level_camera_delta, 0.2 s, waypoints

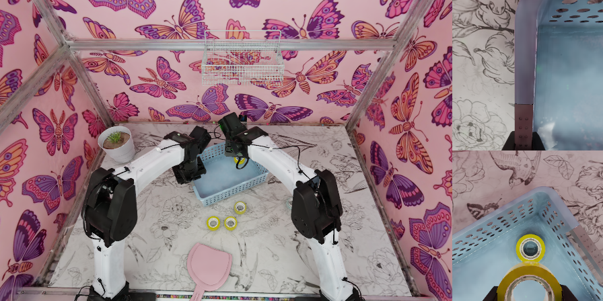R 45 687 547, 4 81 58, 99 2 -10, 46. L -138 735 447, -9 98 18, 90 0 43, 12. Camera 815, -1 79 62, 100 1 0

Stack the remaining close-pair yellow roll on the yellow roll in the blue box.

R498509502498499501484 L500500500500500500488
